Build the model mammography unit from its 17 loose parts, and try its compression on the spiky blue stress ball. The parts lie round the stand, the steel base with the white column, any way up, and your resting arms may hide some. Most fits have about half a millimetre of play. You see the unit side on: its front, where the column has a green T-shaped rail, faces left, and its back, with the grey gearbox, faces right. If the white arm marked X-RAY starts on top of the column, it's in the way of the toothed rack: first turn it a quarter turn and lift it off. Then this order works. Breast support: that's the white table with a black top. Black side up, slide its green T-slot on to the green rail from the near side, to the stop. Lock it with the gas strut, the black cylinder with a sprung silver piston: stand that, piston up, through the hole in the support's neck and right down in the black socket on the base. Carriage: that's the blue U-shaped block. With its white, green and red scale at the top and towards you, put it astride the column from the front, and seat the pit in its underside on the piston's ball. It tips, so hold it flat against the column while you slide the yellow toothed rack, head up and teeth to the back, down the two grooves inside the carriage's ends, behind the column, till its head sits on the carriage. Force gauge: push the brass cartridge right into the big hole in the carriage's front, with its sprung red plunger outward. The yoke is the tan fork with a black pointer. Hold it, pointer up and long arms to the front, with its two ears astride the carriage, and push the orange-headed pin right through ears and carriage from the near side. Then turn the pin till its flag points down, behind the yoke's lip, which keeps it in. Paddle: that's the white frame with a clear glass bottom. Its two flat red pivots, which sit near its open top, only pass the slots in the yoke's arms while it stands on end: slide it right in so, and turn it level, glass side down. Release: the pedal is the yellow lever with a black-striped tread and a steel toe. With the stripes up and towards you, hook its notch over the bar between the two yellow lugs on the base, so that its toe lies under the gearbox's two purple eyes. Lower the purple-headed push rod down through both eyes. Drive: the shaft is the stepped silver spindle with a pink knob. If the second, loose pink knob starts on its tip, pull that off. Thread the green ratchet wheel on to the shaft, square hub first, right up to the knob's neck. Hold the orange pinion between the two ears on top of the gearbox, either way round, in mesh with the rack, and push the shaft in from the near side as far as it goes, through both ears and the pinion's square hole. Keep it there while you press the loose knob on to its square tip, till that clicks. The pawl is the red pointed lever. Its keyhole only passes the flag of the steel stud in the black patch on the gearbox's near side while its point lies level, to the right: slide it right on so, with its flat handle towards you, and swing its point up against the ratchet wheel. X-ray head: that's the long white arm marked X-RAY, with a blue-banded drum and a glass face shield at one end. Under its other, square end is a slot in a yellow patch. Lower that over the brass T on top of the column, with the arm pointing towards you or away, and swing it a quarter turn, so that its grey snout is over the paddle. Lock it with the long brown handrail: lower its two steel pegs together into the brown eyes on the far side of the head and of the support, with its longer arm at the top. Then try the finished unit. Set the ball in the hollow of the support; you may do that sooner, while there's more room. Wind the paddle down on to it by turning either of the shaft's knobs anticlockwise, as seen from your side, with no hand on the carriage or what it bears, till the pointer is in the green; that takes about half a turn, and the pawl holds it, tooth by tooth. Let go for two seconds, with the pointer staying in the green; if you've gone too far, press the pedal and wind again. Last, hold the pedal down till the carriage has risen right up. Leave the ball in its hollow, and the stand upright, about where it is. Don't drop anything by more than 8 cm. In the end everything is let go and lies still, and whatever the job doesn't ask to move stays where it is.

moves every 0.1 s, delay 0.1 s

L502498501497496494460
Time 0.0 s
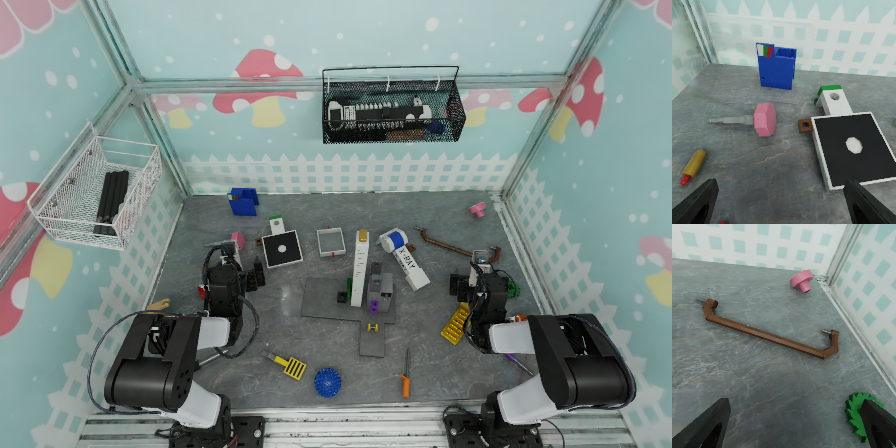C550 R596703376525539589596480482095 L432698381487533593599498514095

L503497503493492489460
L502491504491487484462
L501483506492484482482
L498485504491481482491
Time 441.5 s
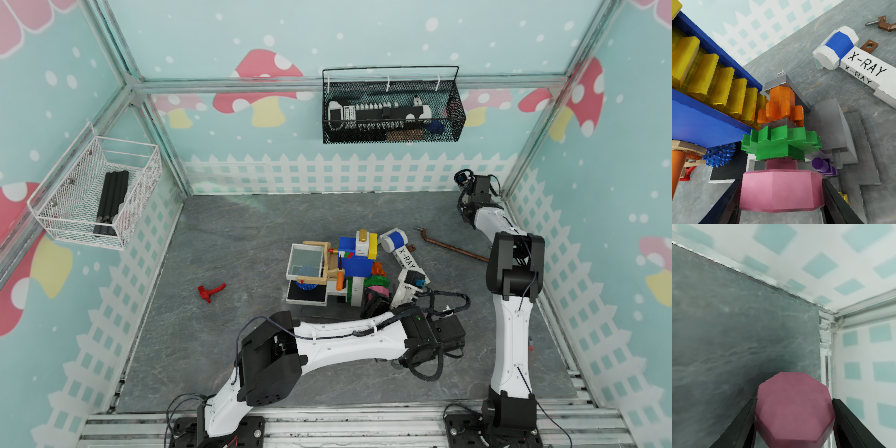C550 R619711446542563566581441504053 L523680346478546586585552494057

R501492504503500500490 L499496506501498497490
R500501502 L499496506501498497490
R500504501 L499496506501498497490
R500504501 L499496506501498497490
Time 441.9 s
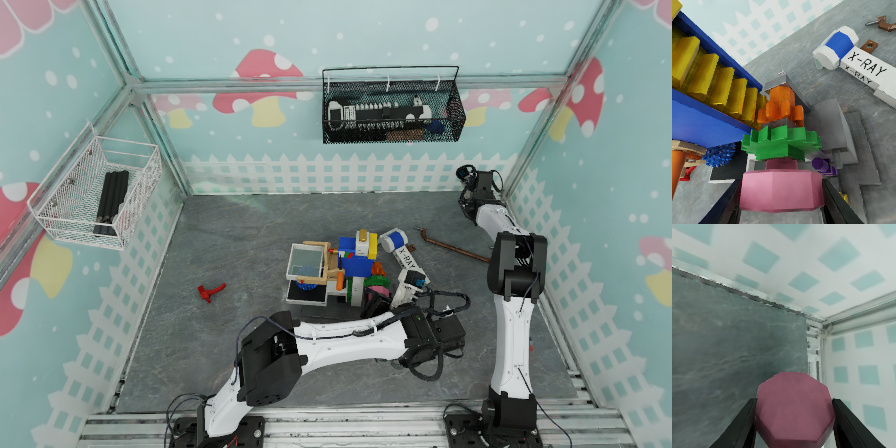C550 R619707447542560568580441503053 L523680346478546586585552494057

R500504501 L499496506501498497490
R500505500 L499496506501498497490
R500505500 L499496506501498497490
R500506499 L499496506501498497490
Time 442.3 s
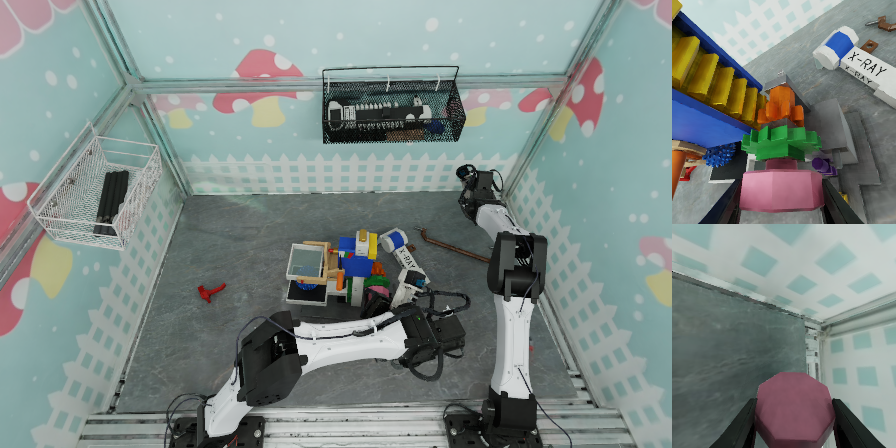C550 R619707448542559568580440502053 L523680346478546586585552494057

R500506499 L499496506501498497490
R500506499 L499496506501498497490
R500506499 L499496506501498497490
R489502490498499506490 L499496506501498497490
R477497482498498511490 L499496506501498497490
R469493476497498514490 L499496506501498497490
R465483472497498517490 L499496506501498497490
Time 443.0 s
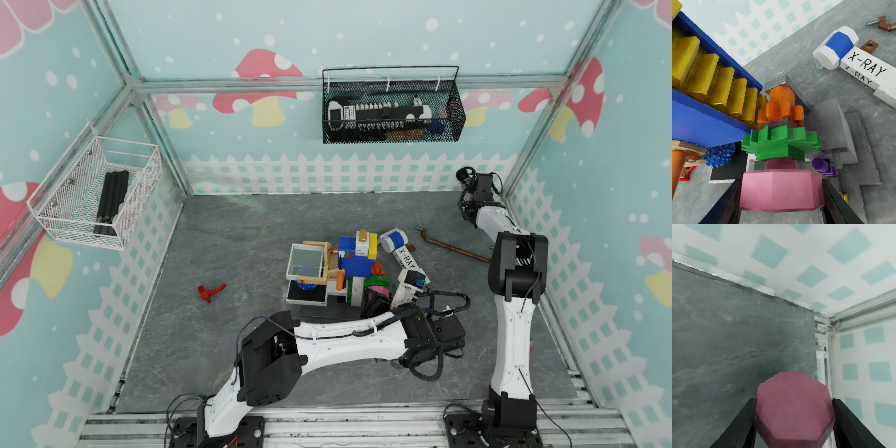C550 R617709444539563567584445503053 L523680346478546586585552494057

R460477471498497518490 L499496506501498497490
R459482470496497517490 L499496506501498497490
R459489467494497518490 L499496506501498497490
R459495465492497519490 L499496506501498497490
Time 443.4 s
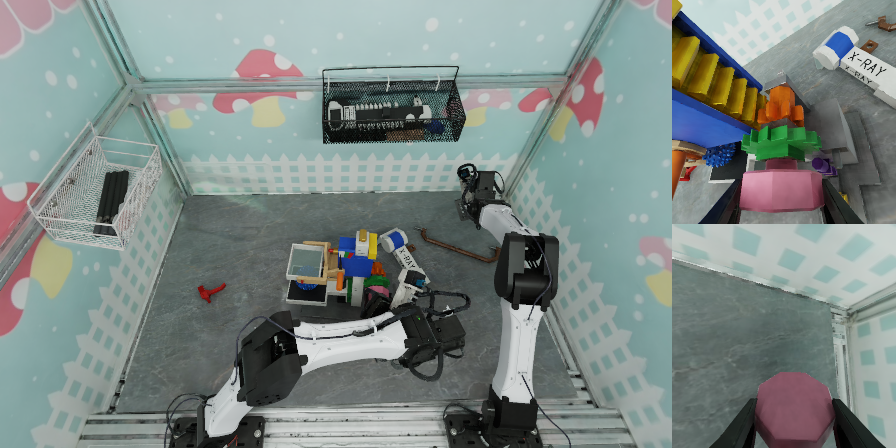C550 R609703437528569567591459504053 L523680346478546586585552494057

R462499464490497518490 L499496506501498497490
R460497463490496518490 L499496506501498497490
R457494463490496519490 L499496506501498497490
R459495464490496517490 L499496506501498497490
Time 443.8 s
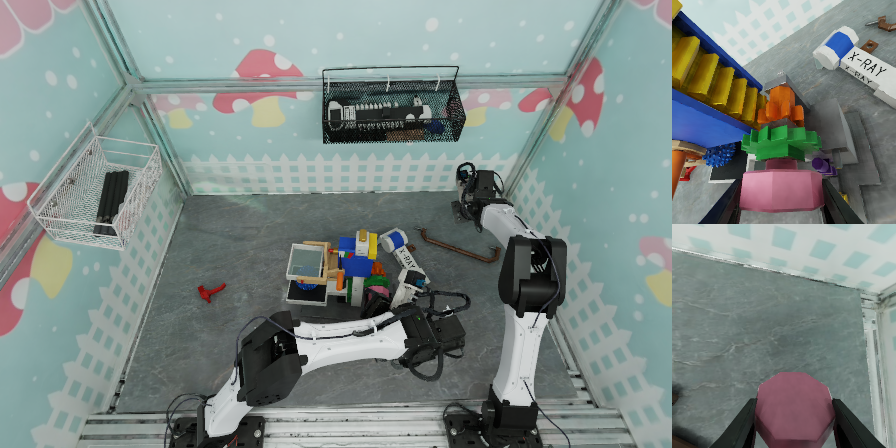C550 R599701429514576564597476507053 L523680346478546586585552494057

R457494465490496518490 L499496506501498497490
R456495464490496519490 L499496506501498497490
R460497466490496517490 L499496506501498497490
R458496465489496518490 L499496506501498497490
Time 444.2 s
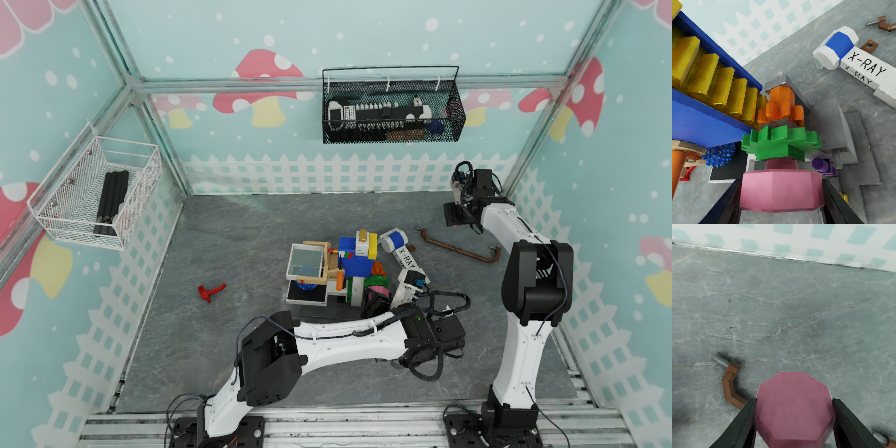C550 R589697422500580560599493510053 L523680346478546586585552494057

R456494465489495520490 L499496506501498497490
R460496467489495518490 L499496506501498497490
R458495466489495519490 L499496506501498497490
R455494465488495520490 L499496506501498497490
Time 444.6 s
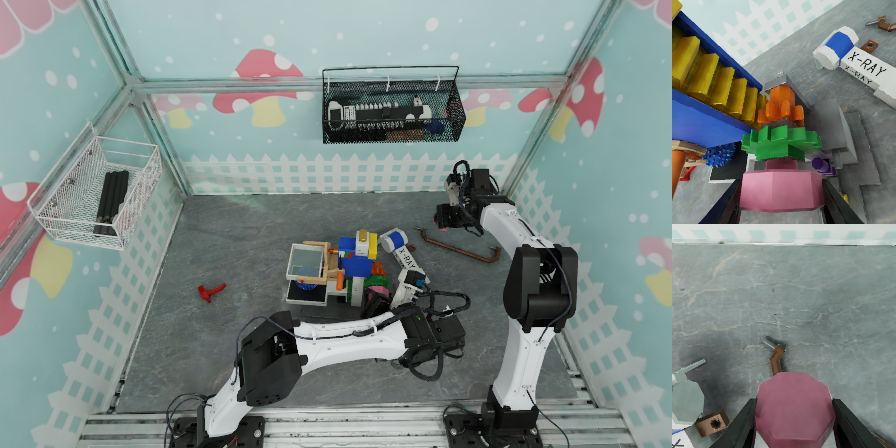C550 R579695416484582555599511513053 L523680346478546586585552494057

R461496467489495517490 L499496506501498497490
R458494466488494518490 L499496506501498497490
R456493465487494520490 L499496506501498497490
R464495469488495516490 L499496506501498497490
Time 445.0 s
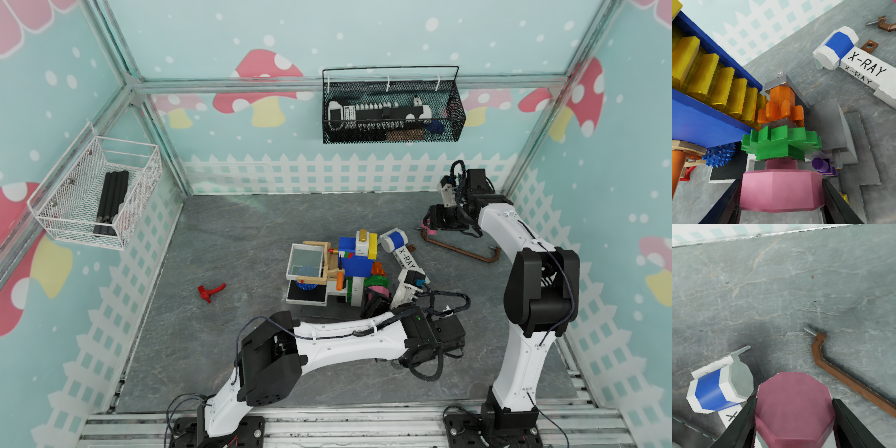C550 R569692410469582549595528514053 L523680346478546586585552494057

R460493468487494518490 L499496506501498497490
R458491466487494520490 L499496506501498497490
R453488466485493523490 L499496506501498497490
R450484466485493525490 L499496506501498497490
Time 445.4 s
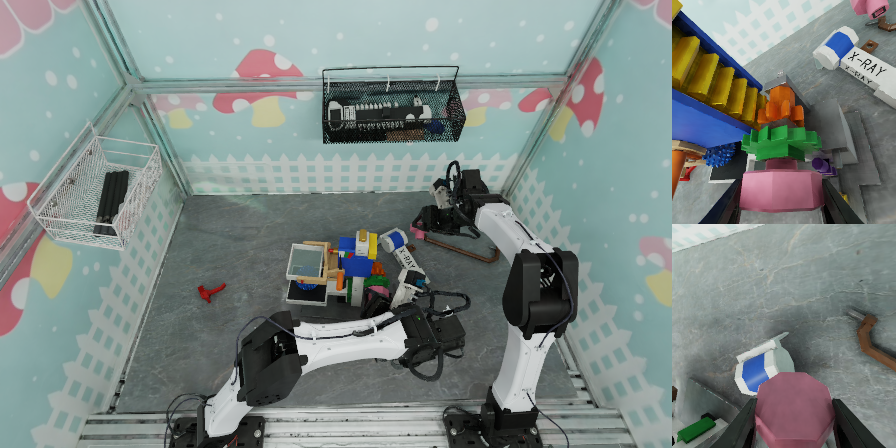C550 R559690405454579541588545514053 L523680346478546586585552494057

R450484468484493526490 L499496506501498497490
R451482471484493527490 L499496506501498497490
R452482473484493527490 L499496506501498497490
R453483476484493526490 L499496506501498497490
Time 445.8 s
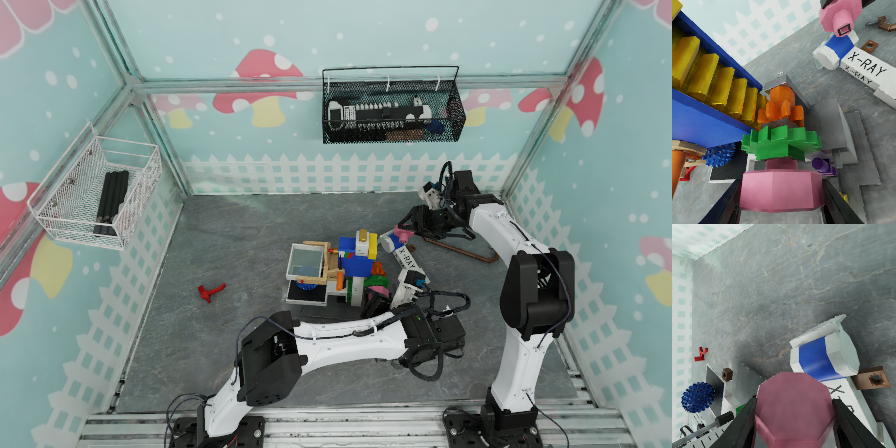C550 R546687400435570530575565511053 L523680346478546586585552494057

R465488481487494519490 L499496506501498497490
R467490483487494518490 L499496506501498497490
R470493485488495517490 L499496506501498497490
R470495486488495517490 L499496506501498497490
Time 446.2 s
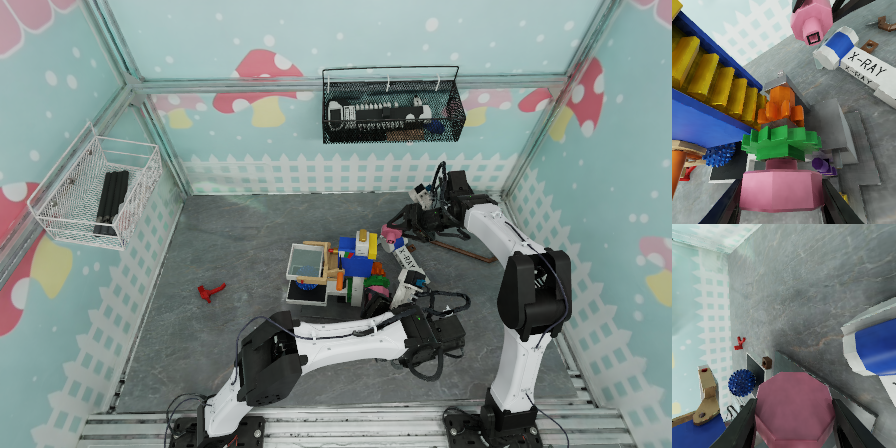C550 R537682396423559522562579505053 L523680346478546586585552494057

R476499488490495513490 L499496506501498497490
R481504485491495510490 L499496506501498497490
R485508483491495508490 L499496506501498497490
R486509481491495507490 L499496506501498497490
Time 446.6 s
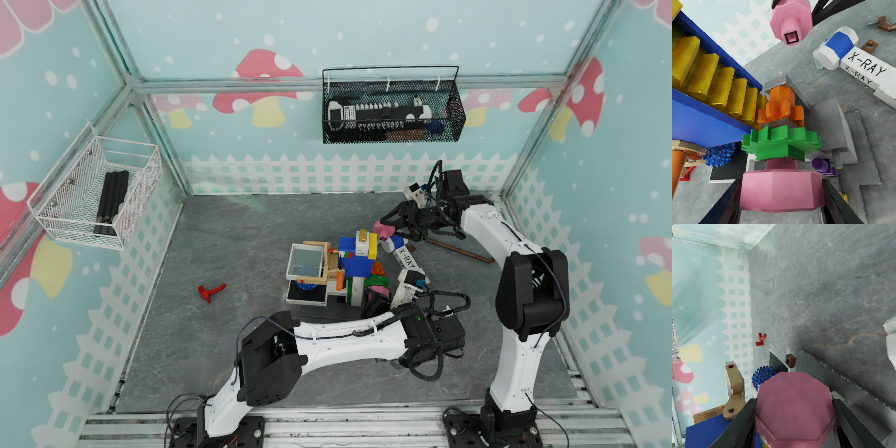C550 R532679395416551519552585502053 L523680346478546586585552494057

R486507480492495506490 L499496506501498497490
R486504480493495506490 L499496506501498497490
R487502480494495506490 L499496506501498497490
R487499480494496506490 L499496506501498497490
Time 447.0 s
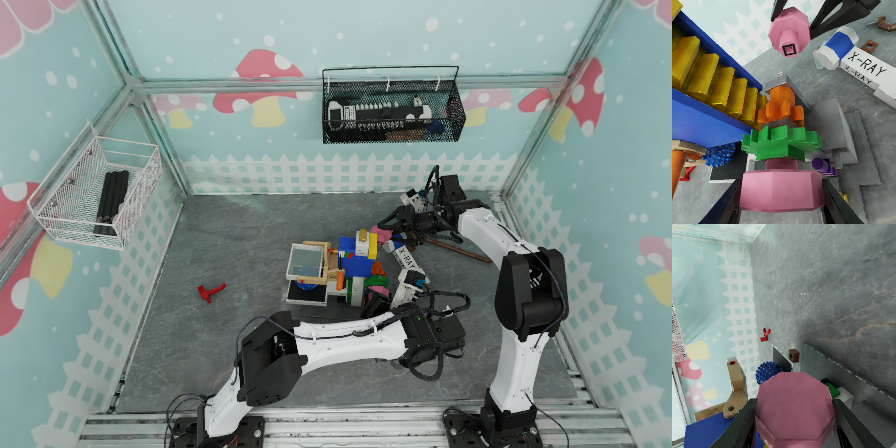C550 R530681392414549515549587498053 L523680346478546586585552494057

R489496482496496505490 L499496506501498497490
R491494484497496504490 L499496506501498497490
R492492487499496504490 L499496506501498497490
R493492487499496503490 L499496506501498497490
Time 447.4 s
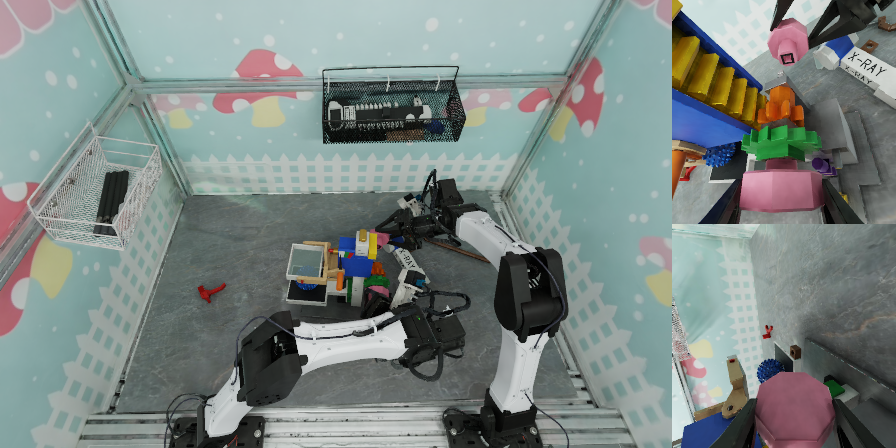C550 R529682391413547514547588495053 L523680346478546586585552494057

R494493487499496503490 L499496506501498497490
R494494486498496503490 L499496506501498497490
R495495488498496502490 L499496506501498497490
R496498491498497501490 L499496506501498497490
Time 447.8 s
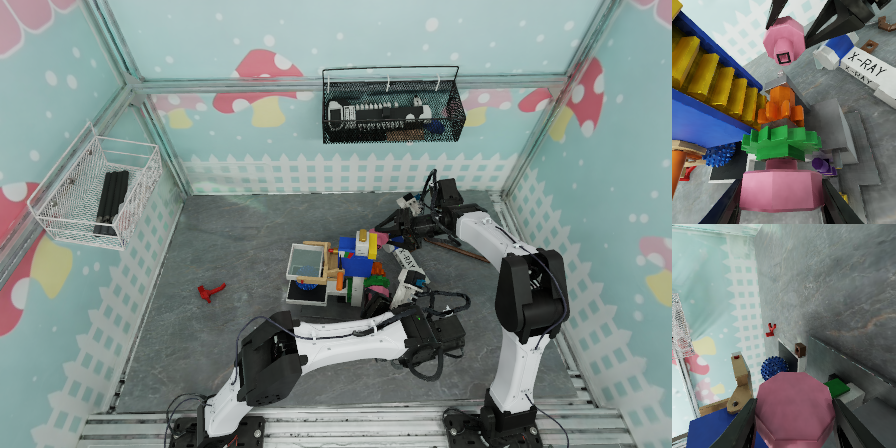C550 R528680389412545512545589496053 L523680346478546586585552494057

R498501494 L499496506501498497490
R500501497 L499496506501498497490
L499496506501498497490
L499496506501498497490
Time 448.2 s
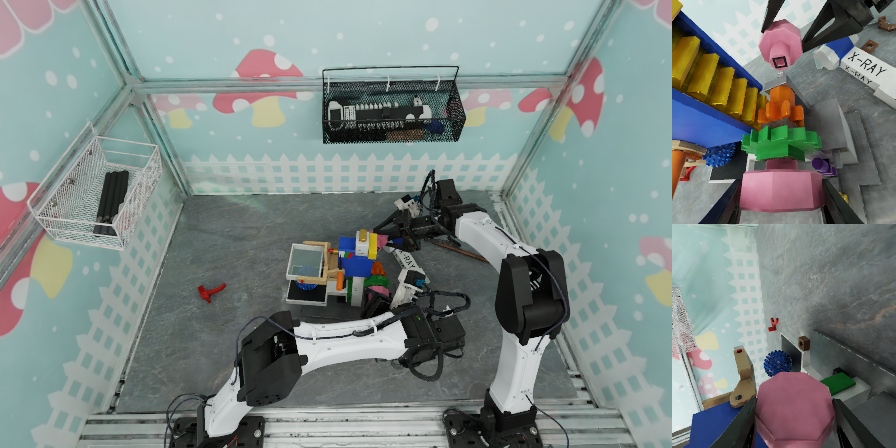C550 R527680387411545510545589496053 L523680346478546586585552494057

L499496506501498497490
L499496506501498497490
L499496506501498497490
L499496506501498497490
L499496506501498497490
L499496506501498497490
L499496506501498497490
L499496506501498497490
R500500500500500495490 L499496506501498497490
R500499498500500491490 L499496506501498497490
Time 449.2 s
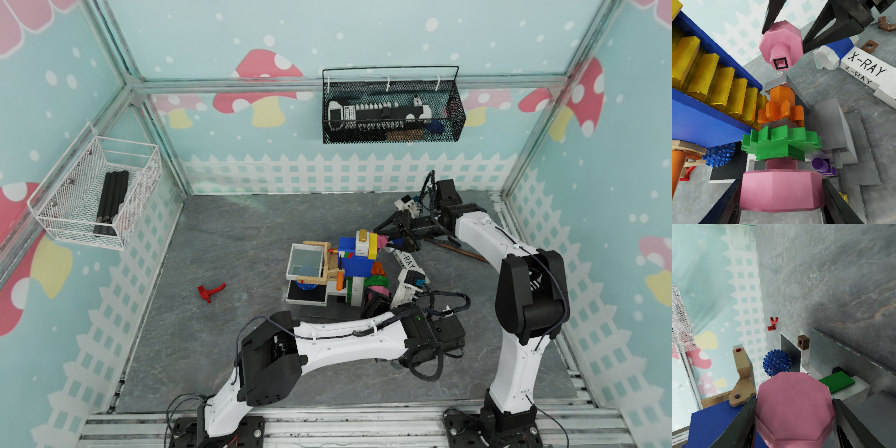C550 R527680387411545509545589496053 L523680346478546586585552494057

R500498498500500487490 L499496506501498497490
R500499498500500484490 L499496506501498497490
R501502497499500483490 L499496506501498497490
R503506496498501482490 L499496506501498497490
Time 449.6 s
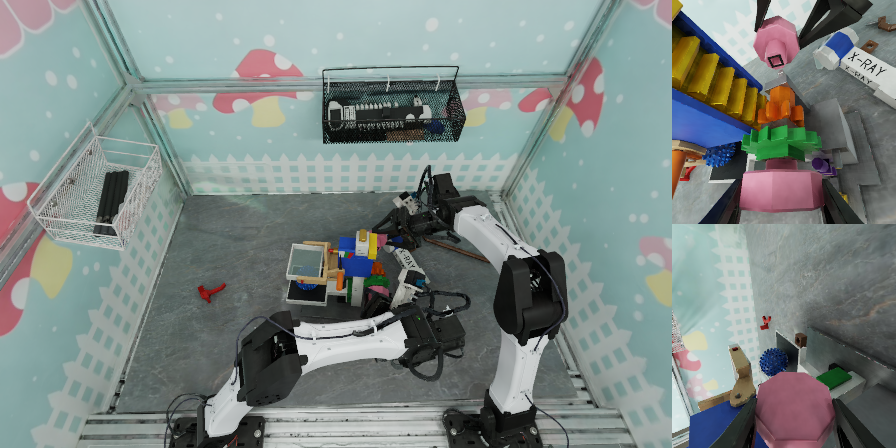C550 R526678386416553509553585497053 L523680346478546586585552494057

R504510496497501481490 L499496506501498497490
R505512496496501480490 L499496506501498497490
R505512498496501485490 L499496506501498497490
R505516500496501489490 L499496506501498497490
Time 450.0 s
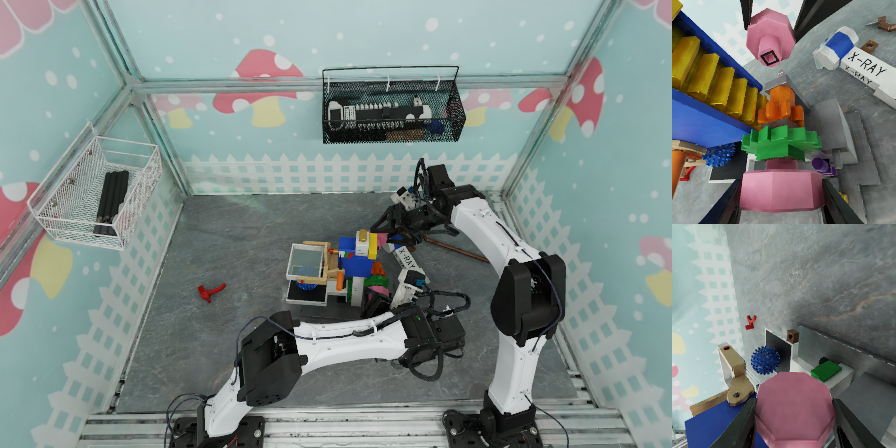C550 R526674385424564509565576499053 L523680346478546586585552494057

R506522501494502492490 L499496506501498497490
R504521502495502494490 L499496506501498497490
R502518503496501496490 L499496506501498497490
R502517504497501496490 L499496506501498497490
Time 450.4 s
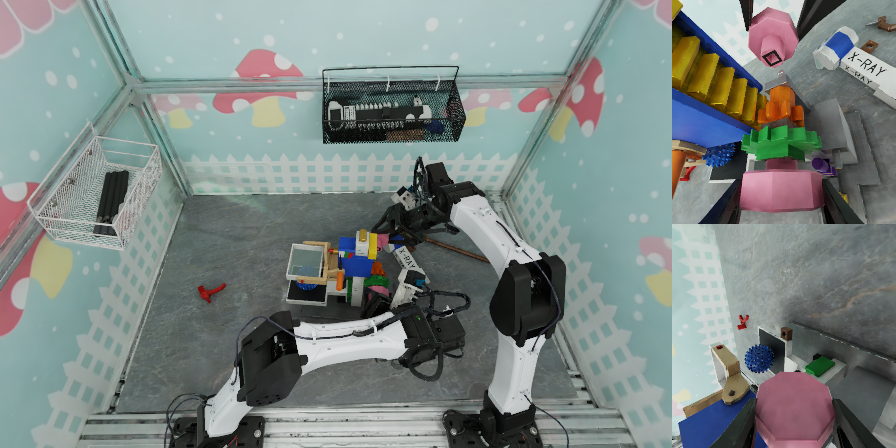C550 R527675384427568509568573498053 L523680346478546586585552494057

R501515503497501497490 L499496506501498497490
R501508502 L499496506501498497490
L499496506501498497490
R499498500 L499496506501498497490
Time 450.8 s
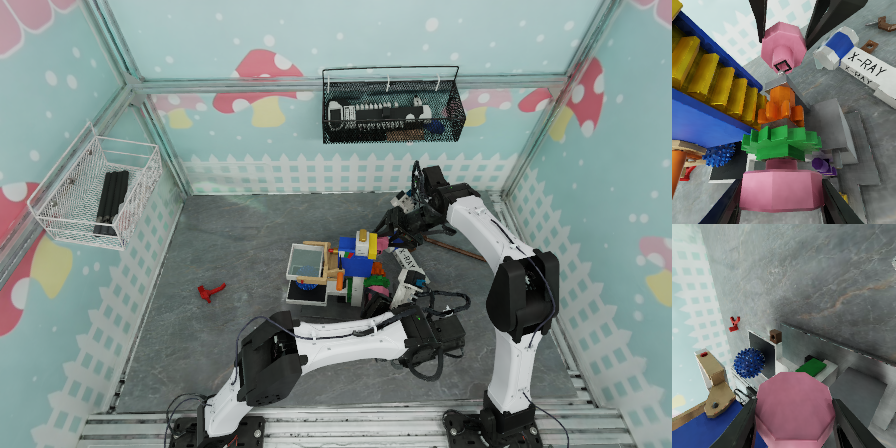C550 R527680385430571507571571495053 L523680346478546586585552494057

R499498500 L499496506501498497490
R499498500 L499496506501498497490
R499498501 L499496506501498497490
R500498501 L499496506501498497490
R500498501 L499496506501498497490
L499496506501498497490
L499496506501498497490
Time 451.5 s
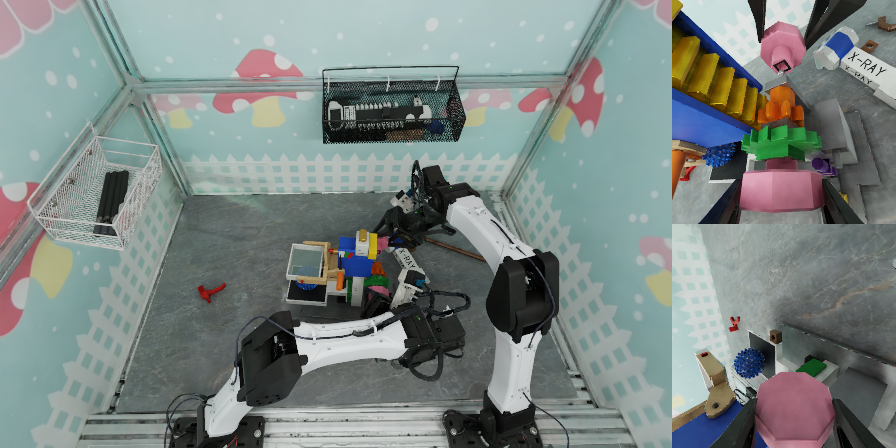C550 R527680385430571507571570495053 L523680346478546586585552494057

R499499499 L499496506501498497490
R499500498 L499497506501498497490
R499499497 L499496506501498497490
R499499495499499500490 L499496506501498497490
R499499494 L499496506501498497490
R499499493 L499496506501498497490
R500500492 L499496506501498497490
R500499491 L499496506501498497490
R500500490 L499496506501498497490
R500498490 L499496506501498497490
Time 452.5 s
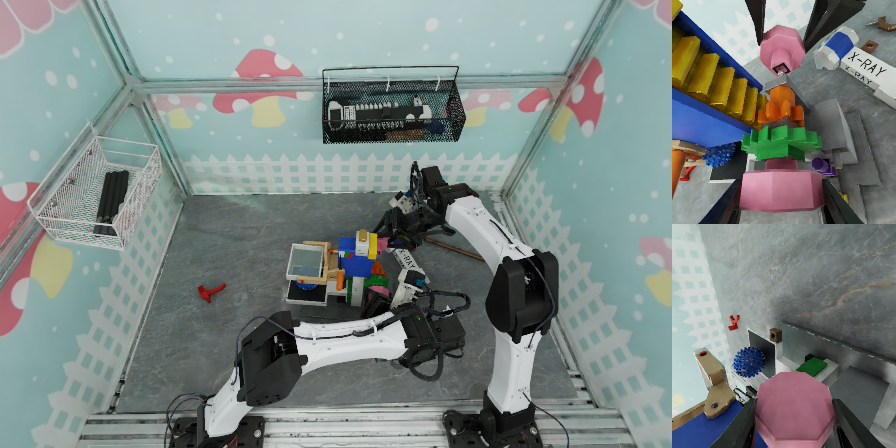C550 R527680384430571506571570495053 L523680346478546586585552494057

R500496491 L499496506501498497490
R501494493 L499496506501498497490
R501494493 L499496506501498497490
R501494493 L499496506501498497490
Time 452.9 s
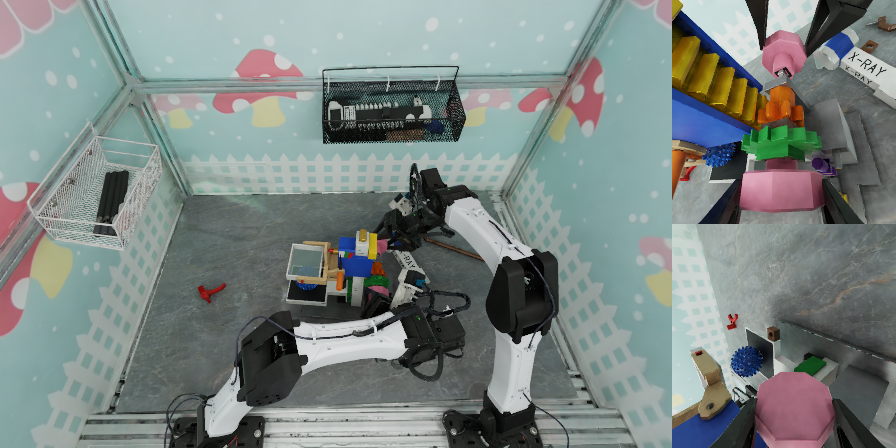C550 R527681383430571506571570495053 L523680346478546586585552494057

R501494493 L499496506501498497490
R501495493 L499496506501498497490
R500496493 L499496506501498497490
R500499495 L499496506501498497490
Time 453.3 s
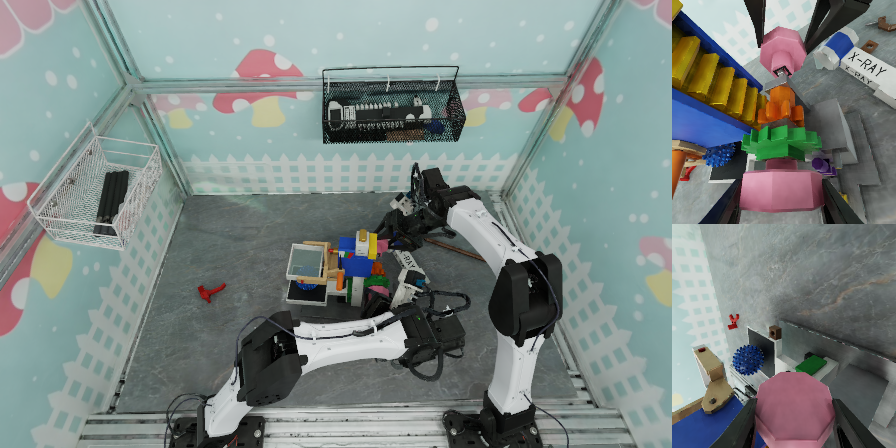C550 R527679382430571507571570496053 L523680346478546586585552494057

R499501497 L499496506501498497490
R500501498 L499496506501498497490
L499496506501498497490
L499496506501498497490
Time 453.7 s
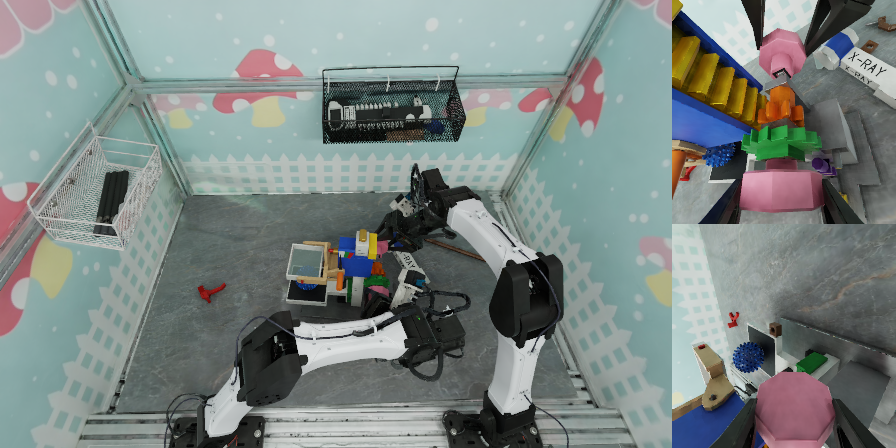C550 R527680381430571506571570495053 L523680346478546586585552494057

L499496506501498497490
R500500499 L499496506501498497490
R500501498 L499496506501498497490
R500500498 L499496506501498497490
R500500499 L499497506501498497490
R500500499 L499496506501498497490
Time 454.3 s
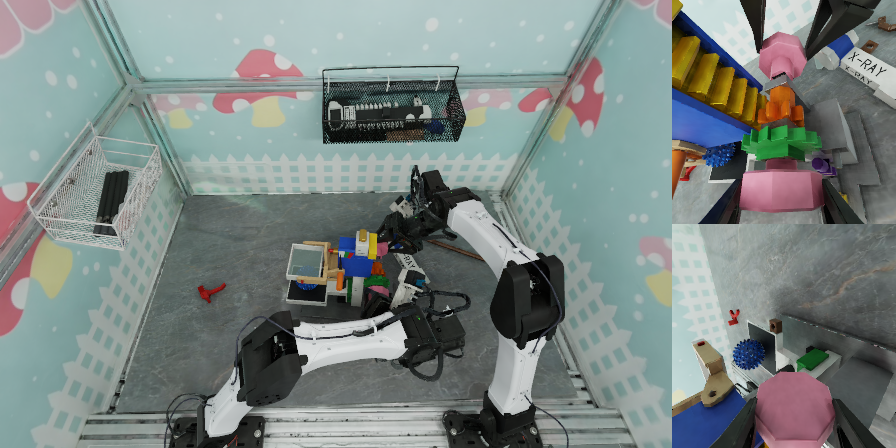C550 R527680380430571505571571494053 L523680346478546586585552494057

R500500499 L499496506501498497490
L499496506501498497490
L499496506501498497490
L499496506501498497490
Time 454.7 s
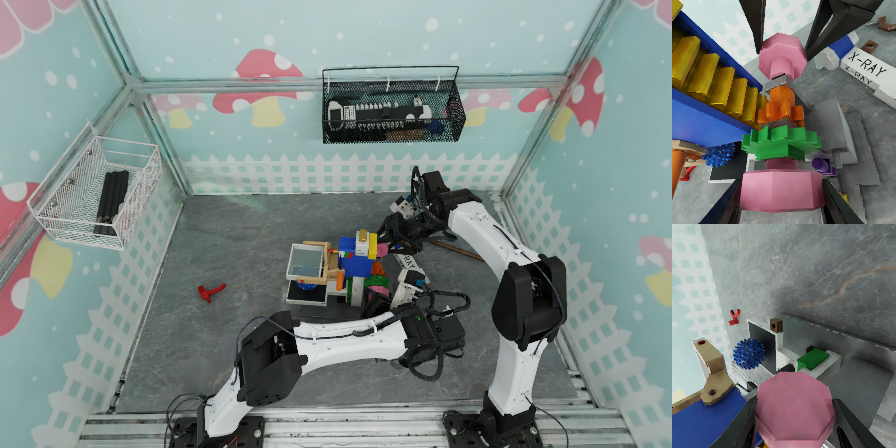C550 R527680380429570506570571495053 L523680346478546586585552494057

L499496506501498497490
L499496506501498498490
L499496506501498498490
L499496506501498497490
L499496506501498497490
L499496506501498498490
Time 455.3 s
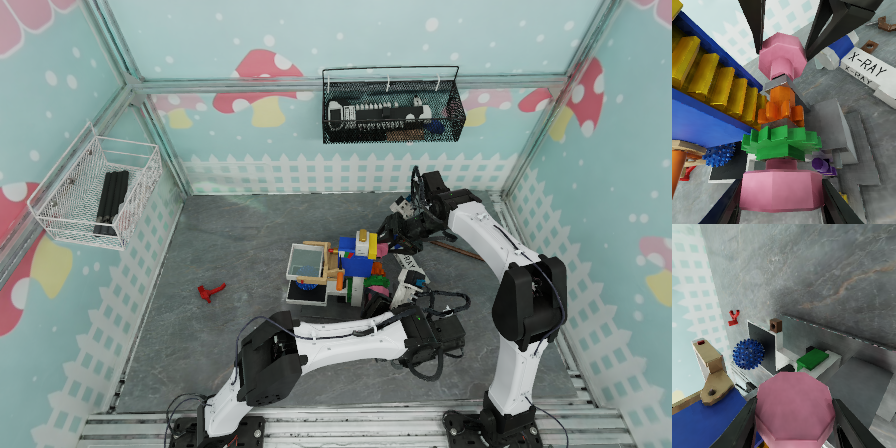C550 R527680380430571506571571495053 L523680346478546586585552494057

L499496506501498498490
L499496506501498497490
L499496506501498497490
L499496506501498497490
L499498504501499499490
R500500499 L499500502500500500490
R500500498 L499500502
R500501497 L499500503
R500501497 L499500503
R500501496 L499500504
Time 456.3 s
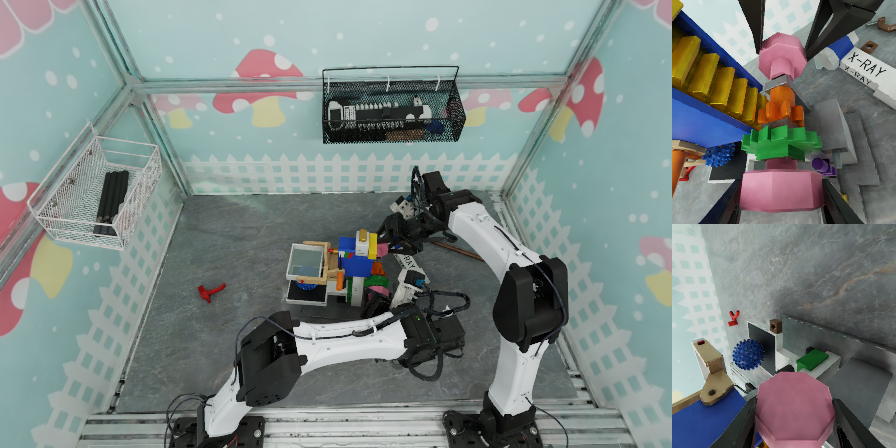C550 R527679380430571507571571496053 L523680346478546586585552494057

R500501495 L499500504
R500501494 L499500505
R499501494 L499500505
R499501493 L500499505
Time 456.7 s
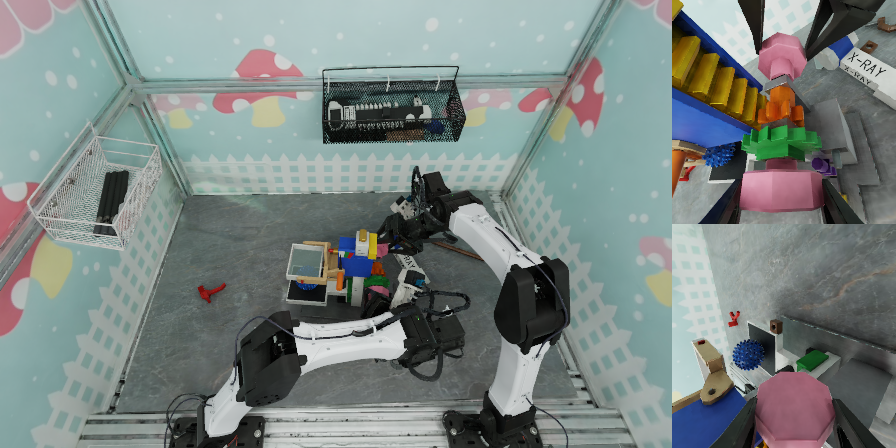C550 R527679379430571508571571496053 L523680346478546586585552494057

R499502493 L500500505
R499501492 L500499505
R499502492 L499499505
R499501493 L499500505
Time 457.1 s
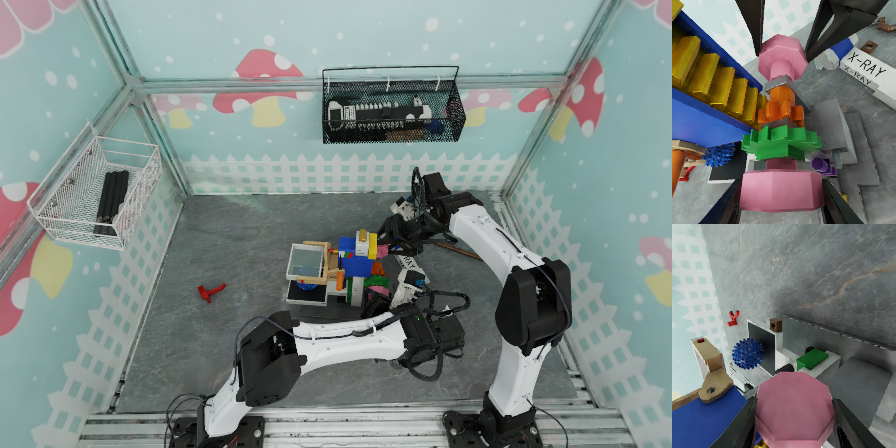C550 R526679378430571508571570496053 L523680346478546586585552494057

R500501496 L499499505
R500501497 L500500505
R500501497 L500500505
R500501497 L500499505
R500501497 L500499505
R500501497 L500499505
R500501497 L500500505
R500501497 L499499505
R499501498 L500499505
L500500505
L500500505
L500499505
L500500505
L500500505
L500499505
L500500505
L499499505
R499501493497499500490 L499497508502498499490
R497502489495499500490 L498494510504497498490
R497502488494498500490 L498493511505497498490
R497503485493498498490 L497492513506497495490
R496503482491498495490 L497491515507496491490
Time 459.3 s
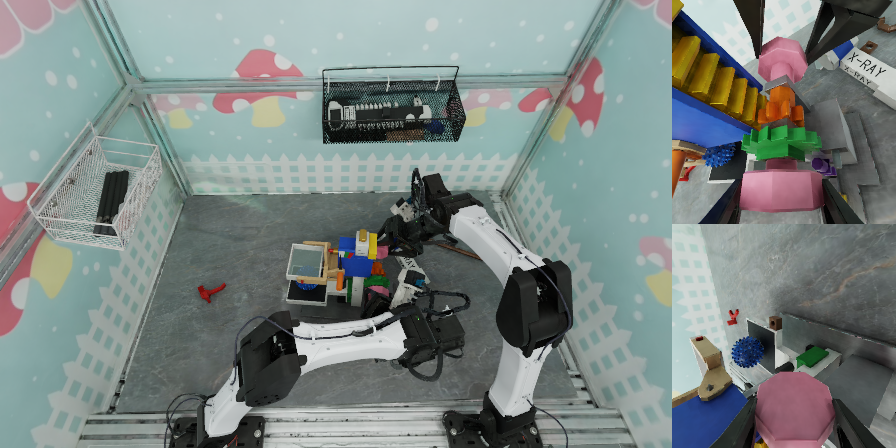C550 R526679378430571508571570496053 L523680346478546586586551494057

R496503482491498492490 L497491515506496489490
R497503483491498489490 L497491515505496487490
R497503483491498496490 L498491514505496493490
R498504483491498503490 L499491513506496499490
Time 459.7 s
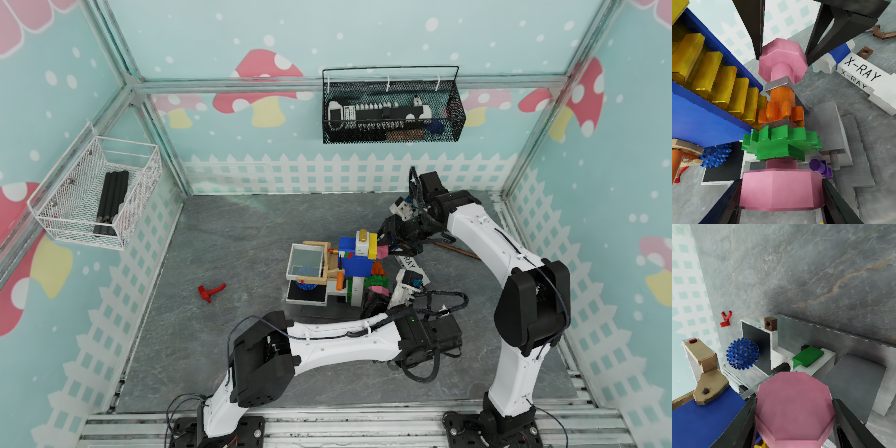C550 R526679378435575508575566496053 L523679346481546587588547494057

R498504483492497509490 L499491513506496506490
R497504483493497514490 L499490513507496511490
R497503483493497513490 L498490513507496511490
R497503483493497510490 L498491513508497510490
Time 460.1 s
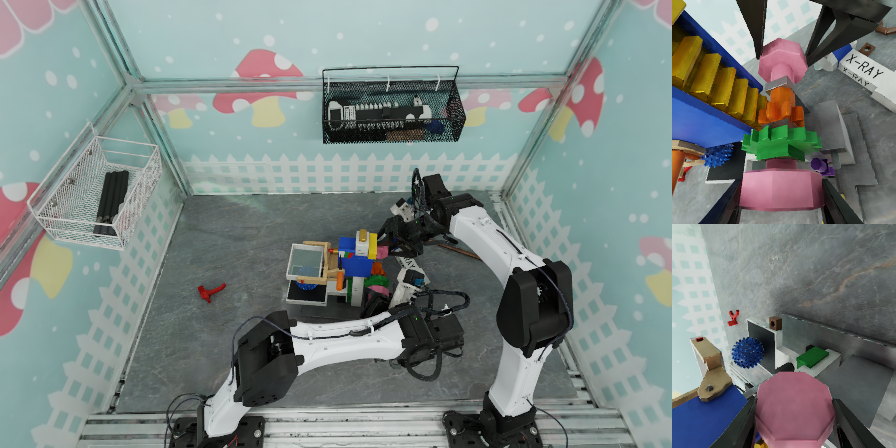C550 R526680378429570508569572496053 L523679346479546586586551494057

R497502483493496502490 L498491514508496502490
R496502482492496496490 L497491515508496495490
R496502482492496494490 L497491515507496494490
R496502482492497494490 L497491515507496493490
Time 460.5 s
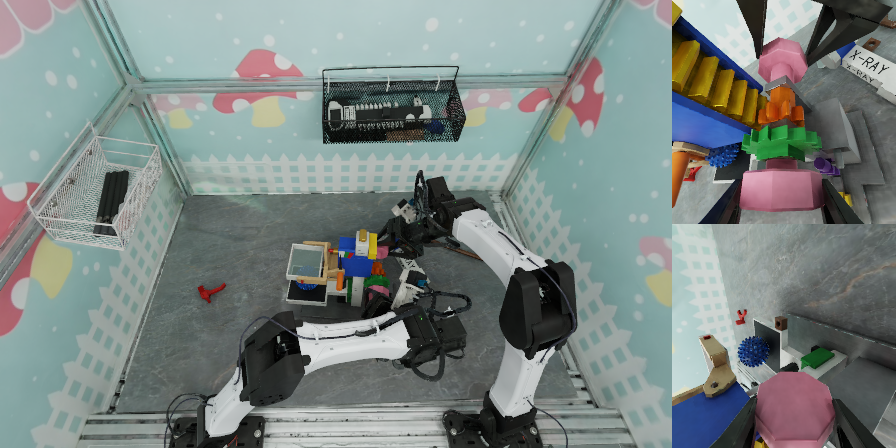C550 R527680378426567508567574496053 L523679346477545586584554494057

R496503482491497496490 L497491515507496494490
R496503482491497497490 L497491515507496495490
R496503482491497498490 L497491515506496495490
R496503482491497499490 L497491515506496496490
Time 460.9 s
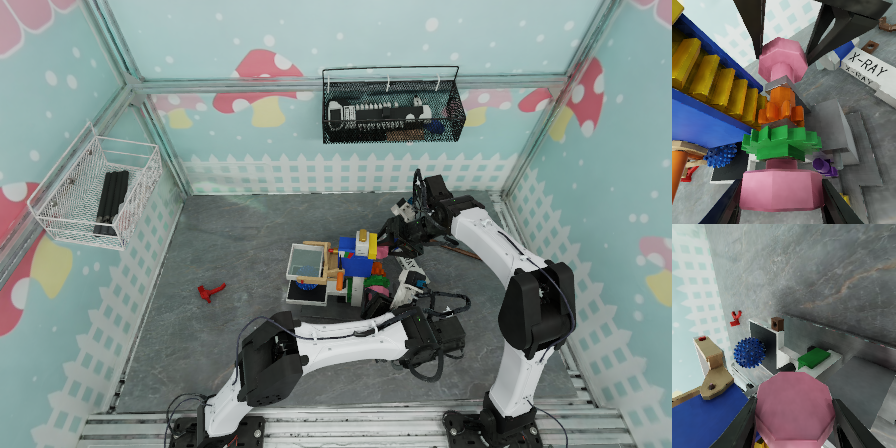C550 R527679378429570509570572496053 L523679346478545586585553494057

R496503482491496499490 L497491515506496496490
R496503482491496499490 L497491515506496496490
R496503482491496499490 L497491515506496496490
R496503482491496499490 L497491515506496496490
R496503482491496499490 L497491515506496496490
R496503482491497499490 L497491515506496496490
R496503482491497499490 L497491515506496496490
R496503482491496499490 L497491515506496496490
R496503482491496499490 L497491515506496496490
R497503485493497500490 L497492513506497497490
R497503487494498500490 L498493511505498498490
R496503484492498498490 L497492514506497495490
R496504481491498495490 L496490516506496492490
R496503482491498492490 L496491516506496489490
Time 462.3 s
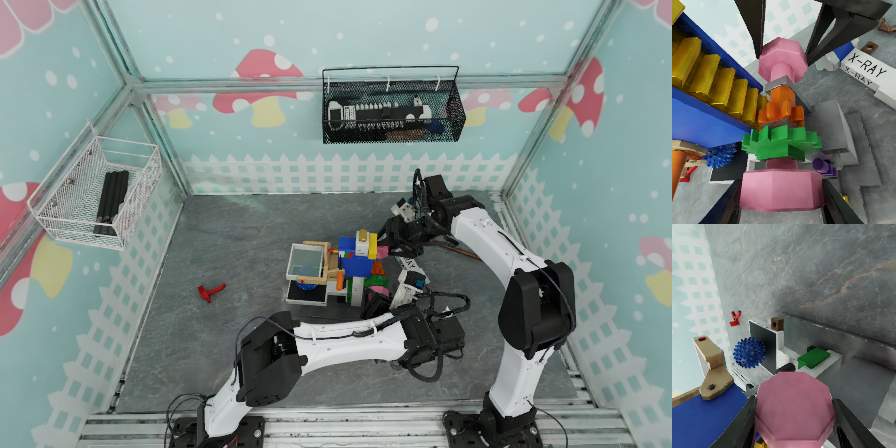C550 R527679378429570509570571496053 L523680346478545587585552494057

R496503482490498489490 L496491516505496487490
R497504482490498495490 L497491515505496492490
R497504482491497503490 L498491514505496499490
R497504482492497510490 L498490514506496506490
